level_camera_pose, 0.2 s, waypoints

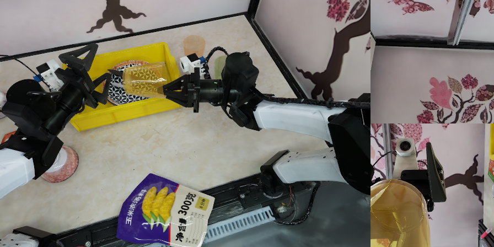R -53 480 367, -100 1 1, 1 100 -2, 4. L -202 430 407, 44 -2 90, -3 -100 -1, 91. Camera 711, 0 87 50, 100 0 0
R487620342400501501501600498004 L449608352544498590497400499091

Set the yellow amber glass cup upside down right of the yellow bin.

R487617341400498501498600503000 L449608352544498590497400499092
